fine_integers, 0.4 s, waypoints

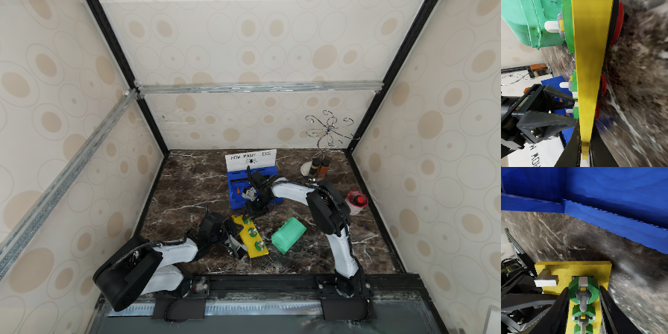R 270 57 51, -24 51 -82, 34 -75 -57, 39. L 217 90 57, 47 -66 -58, -28 51 -81, 8. Camera -135 40 883, 65 1 -76, 0 -100 -1
26976,5734,5078,-24893,-5462,1779,3911,21670,9022,5749,-6905,24505,-12306,783

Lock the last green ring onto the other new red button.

26778,6135,4478,-24785,-5412,1690,2648,21670,9022,5749,-7009,24459,-12296,0
